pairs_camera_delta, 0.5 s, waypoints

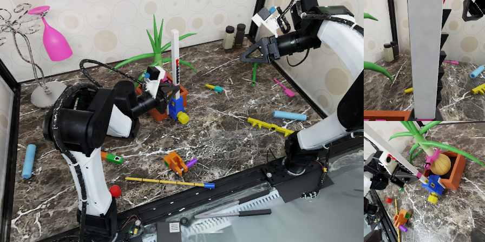R 193 -191 727, -89 20 41, 36 -26 90, 94. L -24 -111 807, 79 -48 38, 61 61 -50, 16. Camera 730, 0 -62 -78

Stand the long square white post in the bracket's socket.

R: position x=+0 y=+0 z=+0 rotation rx=+0.1 ry=+0.0 rz=+0.0 grip=+1 | L: position x=+2 y=+11 z=+12 rotation rx=+0.1 ry=+0.0 rz=+0.0 grip=-16
